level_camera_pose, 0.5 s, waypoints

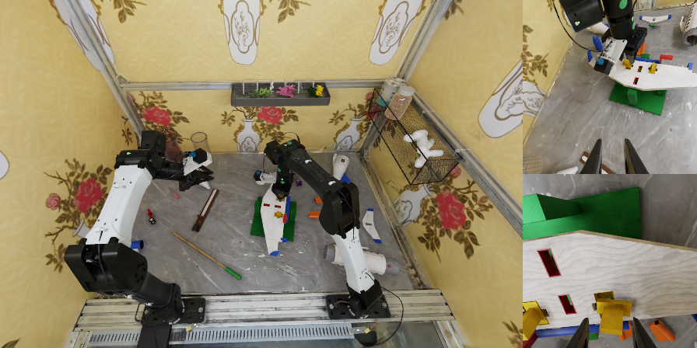R 79 715 493, -2 100 -1, 33 2 95, 37. L -175 538 443, 77 56 31, 22 23 -95, 19. Camera 849, 0 77 64, 100 0 0
R520679373498600499533502595037 L456635361577556531522523405019

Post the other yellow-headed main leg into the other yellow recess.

R519682374499600499532502595038 L456635361577556531522522405020
